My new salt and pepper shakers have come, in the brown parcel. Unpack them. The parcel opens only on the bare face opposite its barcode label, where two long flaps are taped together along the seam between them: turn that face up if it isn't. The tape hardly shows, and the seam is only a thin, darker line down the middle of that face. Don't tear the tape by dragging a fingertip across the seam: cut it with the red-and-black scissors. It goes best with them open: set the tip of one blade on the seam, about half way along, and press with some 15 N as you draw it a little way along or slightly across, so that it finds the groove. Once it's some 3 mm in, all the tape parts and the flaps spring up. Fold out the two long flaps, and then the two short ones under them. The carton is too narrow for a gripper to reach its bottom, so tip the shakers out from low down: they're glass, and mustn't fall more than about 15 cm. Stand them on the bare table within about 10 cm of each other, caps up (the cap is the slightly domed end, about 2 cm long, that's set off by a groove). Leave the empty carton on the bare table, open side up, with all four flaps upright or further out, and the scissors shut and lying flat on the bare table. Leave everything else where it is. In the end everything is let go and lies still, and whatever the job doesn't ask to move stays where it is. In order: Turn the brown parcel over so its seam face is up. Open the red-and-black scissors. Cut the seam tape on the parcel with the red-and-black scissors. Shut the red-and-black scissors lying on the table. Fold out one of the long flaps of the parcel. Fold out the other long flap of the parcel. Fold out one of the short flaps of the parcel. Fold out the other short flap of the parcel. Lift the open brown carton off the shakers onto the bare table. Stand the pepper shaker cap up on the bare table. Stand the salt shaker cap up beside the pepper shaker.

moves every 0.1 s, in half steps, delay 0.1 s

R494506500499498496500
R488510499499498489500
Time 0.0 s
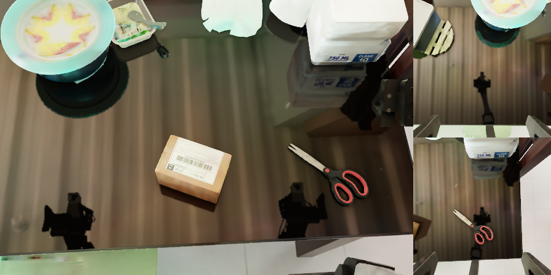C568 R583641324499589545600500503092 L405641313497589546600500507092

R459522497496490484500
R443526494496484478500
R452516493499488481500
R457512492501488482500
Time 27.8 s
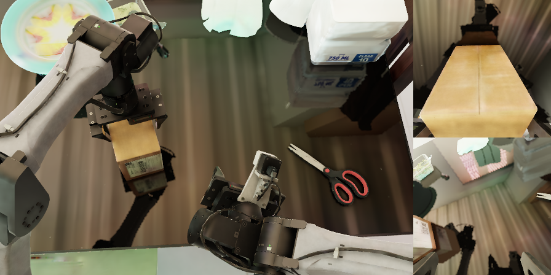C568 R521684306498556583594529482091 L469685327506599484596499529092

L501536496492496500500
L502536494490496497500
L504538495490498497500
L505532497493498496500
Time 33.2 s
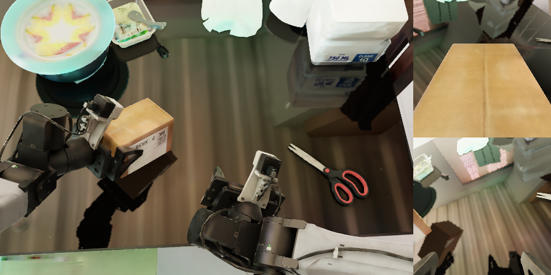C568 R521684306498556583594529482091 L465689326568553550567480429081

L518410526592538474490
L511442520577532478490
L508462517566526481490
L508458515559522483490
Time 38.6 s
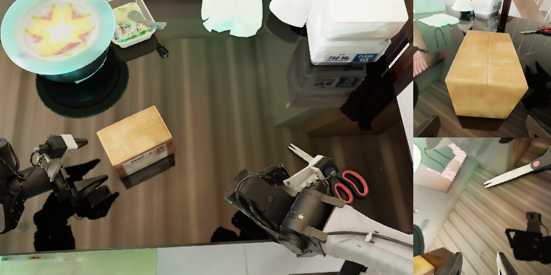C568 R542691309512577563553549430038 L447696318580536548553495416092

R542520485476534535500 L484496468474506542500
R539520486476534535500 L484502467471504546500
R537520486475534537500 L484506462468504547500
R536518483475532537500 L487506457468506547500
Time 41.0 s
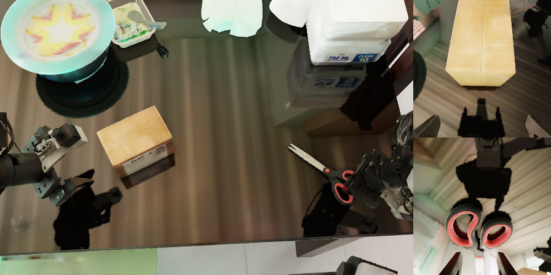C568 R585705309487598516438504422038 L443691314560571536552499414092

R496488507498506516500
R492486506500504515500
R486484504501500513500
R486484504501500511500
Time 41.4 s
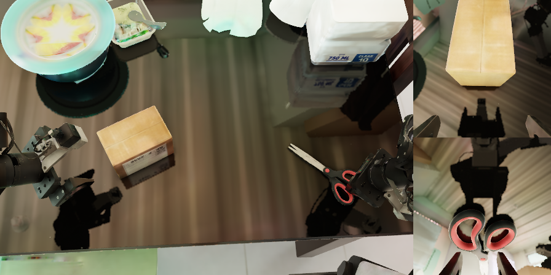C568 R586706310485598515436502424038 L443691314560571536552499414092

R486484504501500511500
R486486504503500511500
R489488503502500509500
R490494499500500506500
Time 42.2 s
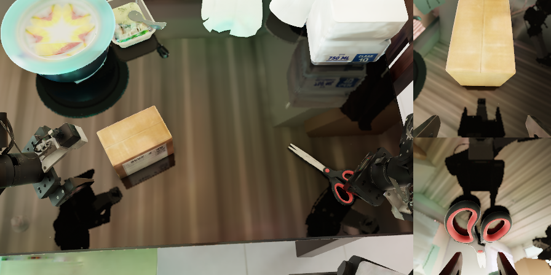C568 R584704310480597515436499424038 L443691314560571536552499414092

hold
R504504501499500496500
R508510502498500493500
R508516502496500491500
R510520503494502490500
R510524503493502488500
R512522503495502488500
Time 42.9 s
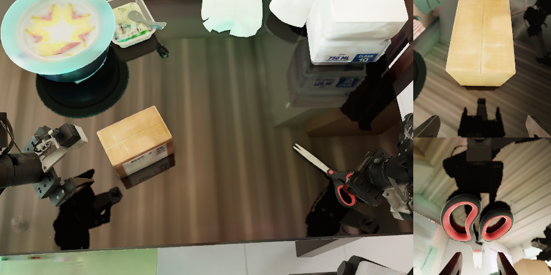C568 R584705309480597512436497423038 L443691314560571536552499414092

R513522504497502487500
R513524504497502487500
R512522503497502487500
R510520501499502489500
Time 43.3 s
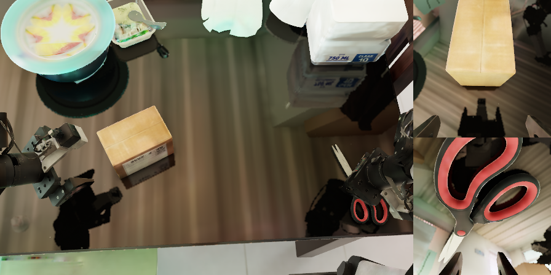C568 R584707310482598511437497423038 L443691314560571536552499414092

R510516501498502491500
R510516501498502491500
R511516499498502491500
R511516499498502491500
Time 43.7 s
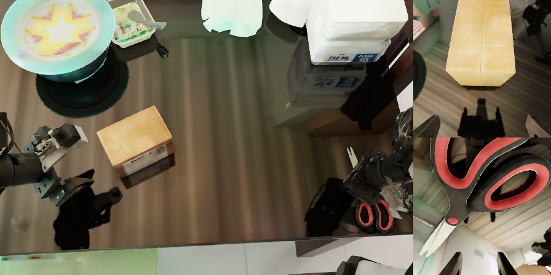C568 R584707310483598511437498423038 L443691314560571536552499414092

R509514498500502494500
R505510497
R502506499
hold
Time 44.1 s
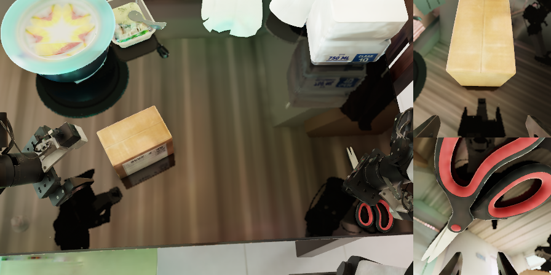C568 R585708310486598511436499423038 L443691314560571536552499414092

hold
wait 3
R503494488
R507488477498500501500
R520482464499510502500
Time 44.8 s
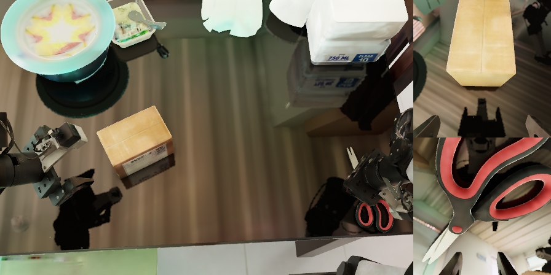C568 R585709310486599510436499424038 L443691314560571536552499414092

R533474455503520503500
R536474448505528505500
R527480449504528507500
R510488457504522509500
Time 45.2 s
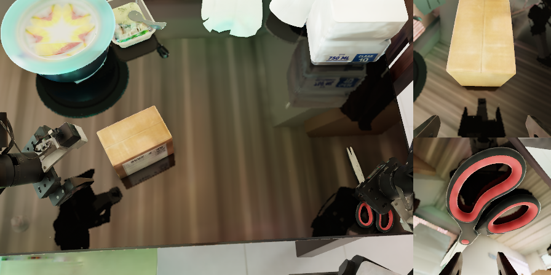C568 R593707304490598515424502435038 L443691314560571536552499414092

R503492466504518509500
R500490471504516509500
R498488477506514510500
R498488479506514510500
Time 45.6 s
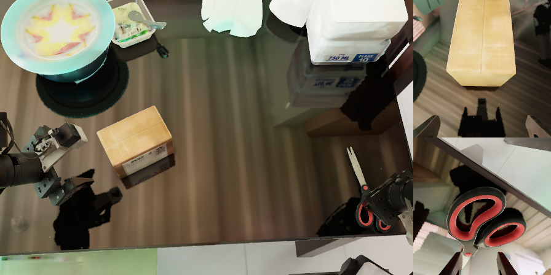C568 R596707300491598517418502444038 L443691314560571536552499414092

R495490480506512510500
R495490480504512509500
R495490482504512509500
R492488485504510507500
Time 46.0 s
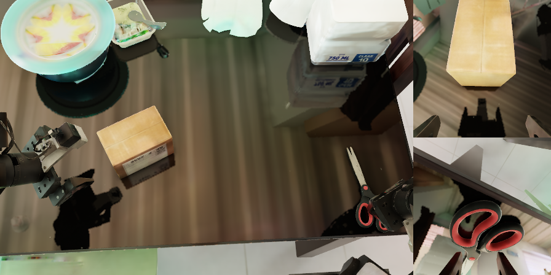C568 R598707297491598518414502450038 L443691314560571536552499414092

R489488489504506507500
R486488492504504507500
R485490494504502509500
R485490494504502509500
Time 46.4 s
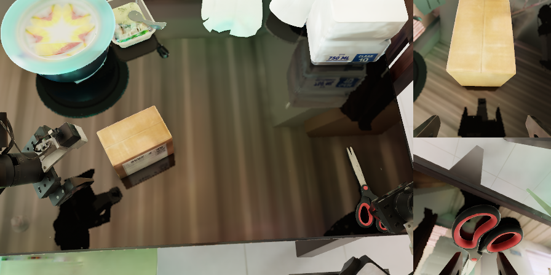C568 R599707297492598519413502451038 L443691314560571536552499414092

R485490494504502507500
R487492494502500507500
R490494497
R494498498
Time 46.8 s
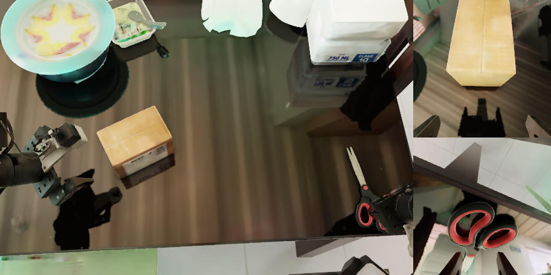C568 R597706296489597520412500452038 L443691314560571536552499414092

hold
hold
R503500503
R503500503
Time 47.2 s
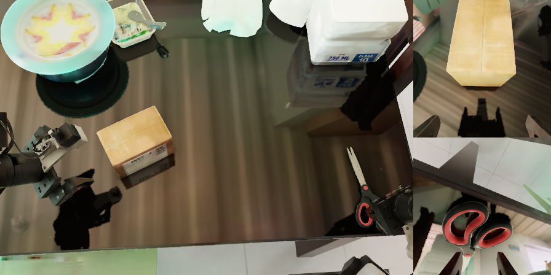C568 R596706296487597520412498452038 L443691314560571536552499415092

R503500503
R503500503
R503500503
R503500503
R503500503
R503500503
R503500503
R503498503
R503498503
R503498503
R503498503
R503498503
R503498503
R507504504503500497500
R509508507
R509510507
R507516504
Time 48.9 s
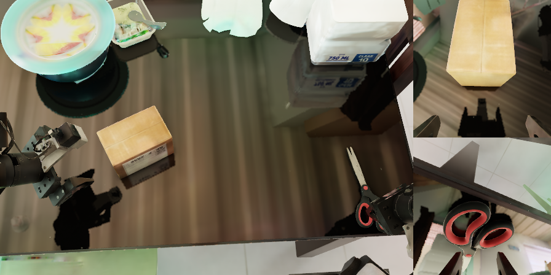C568 R597706296488597520413499452038 L443691314560571536552499415092

R504520499
R501518496
R498518493
R496516493
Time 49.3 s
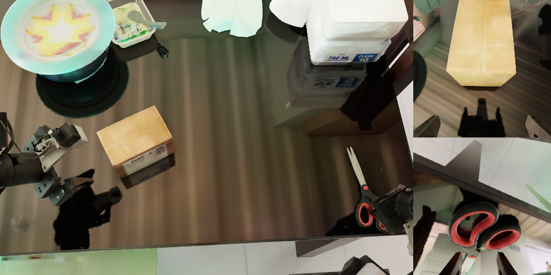C568 R598707297489597522413501451038 L443691314560571536552499415092

R496514493
R496514491
R494514490
R496512493
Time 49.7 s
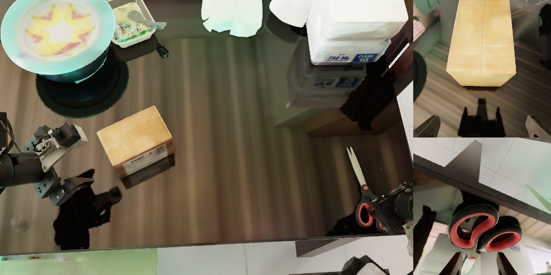C568 R598708296489597521412500452038 L443691314560571536552499415092

R499506498
hold
hold
hold
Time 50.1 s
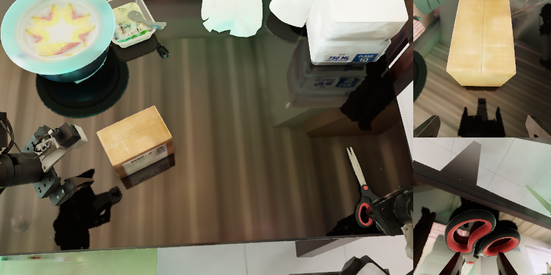C568 R597708296489597521412500452038 L443691314560571536552499415092

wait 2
R498510499
R498518499
R500520500
R501516502
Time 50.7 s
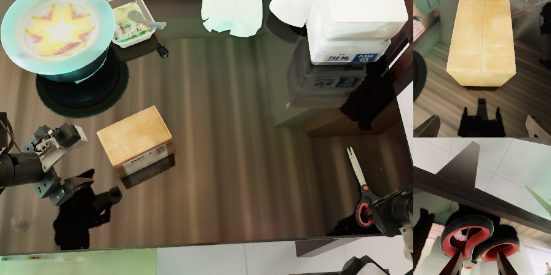C568 R597711295488597520412499452038 L443691314560571536552499415092

R505508505
R505504505
R503500503
hold
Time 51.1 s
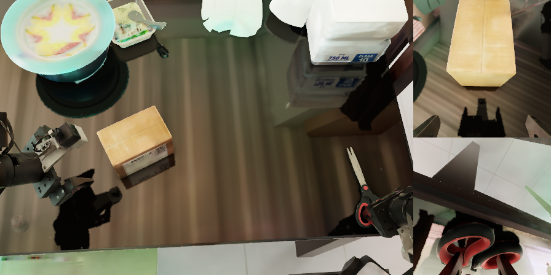C568 R597712296488597521412500452038 L443691314560571536552499415092

R502500501500498500533
R501500502500498500533
R499500502500500500517
R500498500
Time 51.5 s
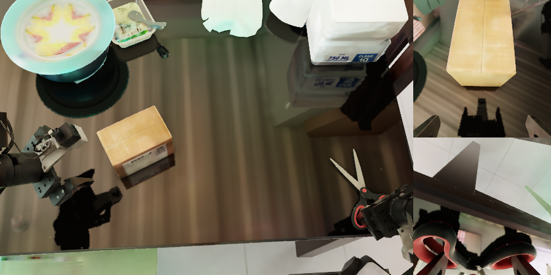C568 R597712296488597521413500452071 L443691314560571536552499415092

hold
hold
R499490502500500500488
R499484502500500500489
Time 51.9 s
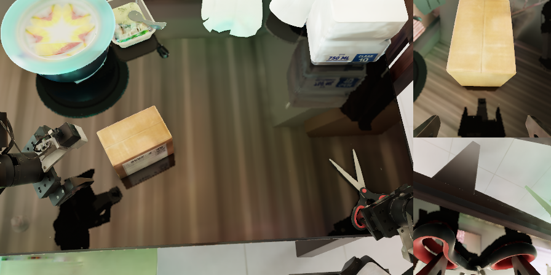C568 R597712296488597521413500452066 L443691314560571536552499415092

R500468500500500500494
R502452501
R511444505493498496500
R517448507484494491500
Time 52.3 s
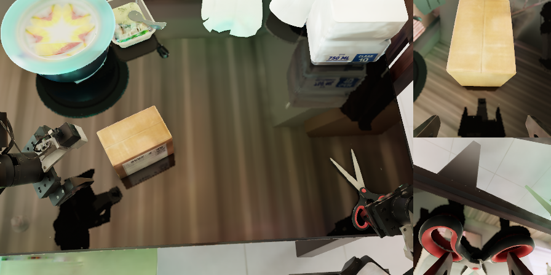C568 R598708297489597522413501452060 L443691314560571536552499415092

R518466501478494490500
R515486492473496492500
R513498485473500492500
R515498485475500493500
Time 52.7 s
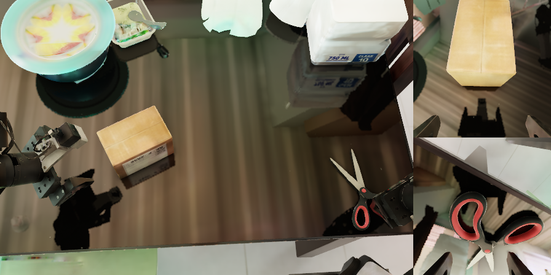C568 R601705299492599515415501448060 L443691314560571536552499415092

R511494489483502493500
R509494490487502494500
R503492488490502497500
R503492490490502497500
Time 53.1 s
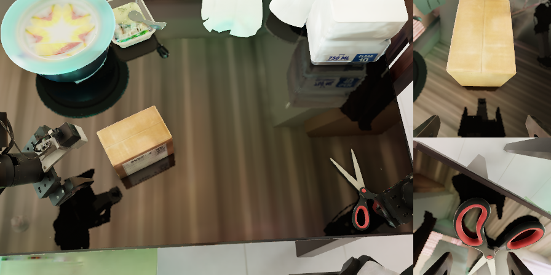C568 R602705299494599511415501447060 L443691314560571536552499415092

R501492490490502497500
R501492490490502497500
R500494492492502500500
R500498494
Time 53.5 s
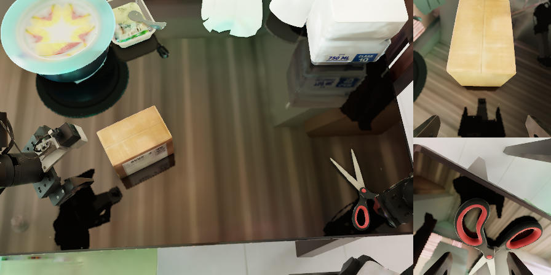C568 R603704299496600509415501447060 L443691314560571536552499415092

R499500496
hold
hold
hold
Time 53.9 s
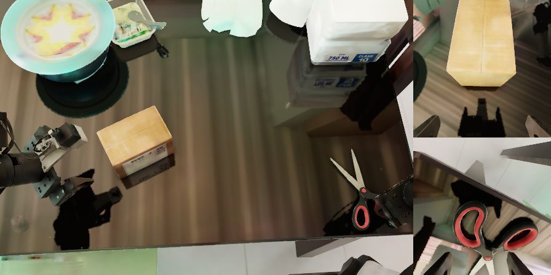C568 R603704298495600506415499448060 L443691314560571536552499415092

hold
R504504501501498496461
R508508502498494493461
R508514500496492493482
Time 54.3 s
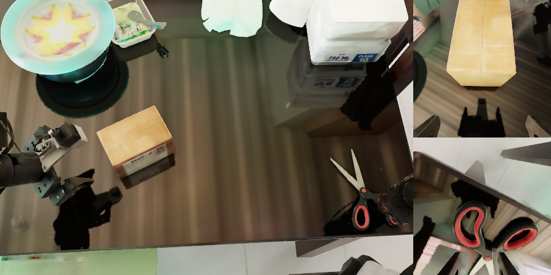C568 R603704298496600506415499447022 L443691314560571536552499415092

R508520500494490492500
R510522501494488492500
R509518505498490493500
R509518505498490493500
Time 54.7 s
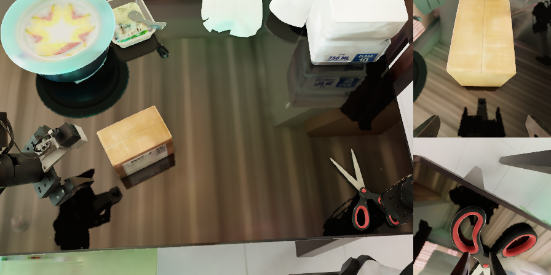C568 R603706297497600500417498445022 L443691314560571536552499415092

R507520504500488494500
R507518504500490494500
R507514504502492494500
R505512504503494497500
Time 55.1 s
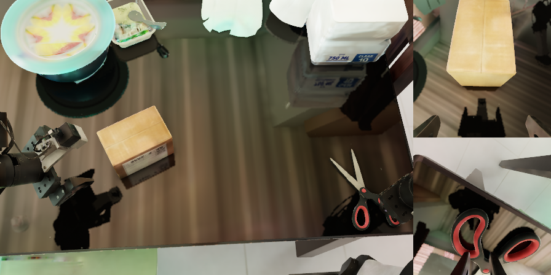C568 R603707297498600499418498443022 L443691314560571536552499415092

R503512503503494497500
R503512503503494497500
R503512503503494497500
R502512501
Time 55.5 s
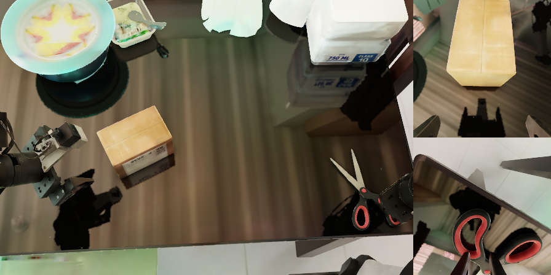C568 R603708297499600499418499442022 L443691314560571536552499415092

R502508501
hold
hold
hold
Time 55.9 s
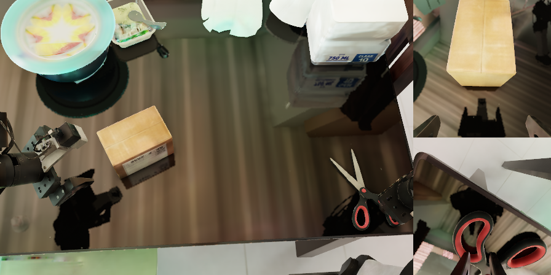C568 R604709298500600500420500441022 L443691314560571536552499415092

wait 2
R497504497
R497510497
R499514498
R500516500
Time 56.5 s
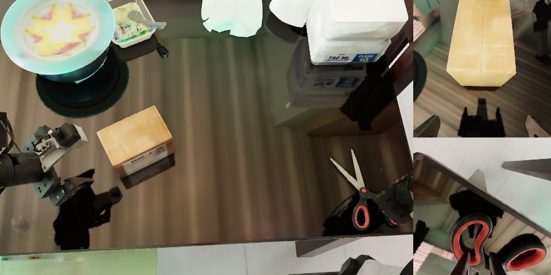C568 R603710297500600500420500440022 L443691314560571536552499415092

R501516502
R503514503
R501510502
R501506502500500500500
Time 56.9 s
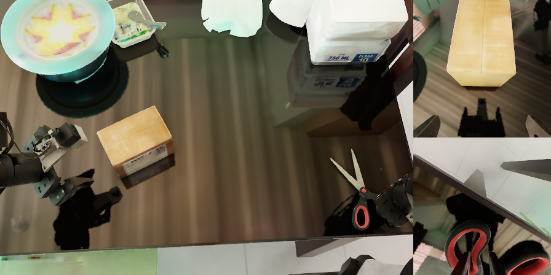C568 R603712297500600499420499440022 L443691314560571536552499415092

R500506500
R500506500
R499506498499500502500
R499506498
